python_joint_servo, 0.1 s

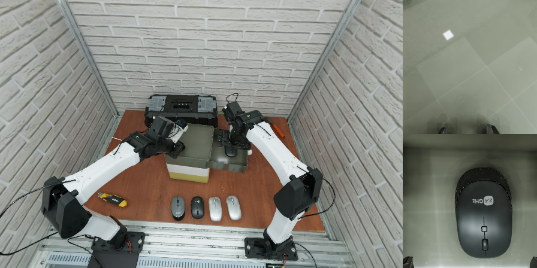R joints 28 101 104 -75 7 30, 352 -142 225, 33 5 -94, -5 -100 -7, 84. L joints -33 84 74 -39 1 2, 336 82 223, 54 -38 -75, -57 -82 0, 31. Camera -123 -25 859, 64 2 -77, 4 -100 1
right.servo_j([0.496, 1.760, 1.815, -1.302, 0.115, 0.525])
right.gripper.move(0.084)
left.servo_j([-0.569, 1.467, 1.300, -0.678, 0.023, 0.030])
left.gripper.move(0.031)

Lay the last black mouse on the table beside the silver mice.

right.servo_j([0.462, 1.904, 1.944, -1.388, 0.122, 0.450])
right.gripper.move(0.087)
left.servo_j([-0.570, 1.482, 1.287, -0.726, 0.025, 0.038])
left.gripper.move(0.030)
